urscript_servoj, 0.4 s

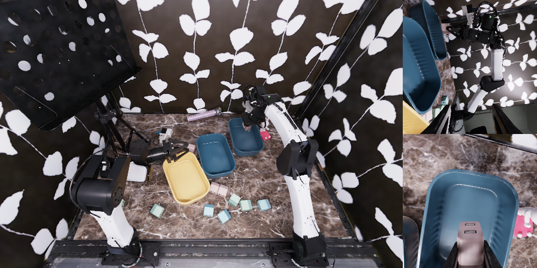R joints 11 144 147 -70 -1 -3, 559 -191 129, 37 9 -92, 25 -97 0, 28. L joints -4 104 37 75 71 -88, 355 120 195, 26 -96 4, -15 -1 99, 54. Camera -59 59 789, 64 -1 -77, 0 -100 1
servoj([0.1924, 2.5177, 2.5693, -1.2202, -0.0216, -0.0576]) # right
rq_move(180) # right
servoj([-0.0639, 1.8189, 0.6521, 1.3106, 1.2339, -1.5326]) # left
rq_move(110) # left

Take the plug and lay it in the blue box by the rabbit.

servoj([0.1937, 2.5420, 2.5605, -1.2341, -0.0152, -0.0674]) # right
rq_move(255) # right
rq_move(108) # left
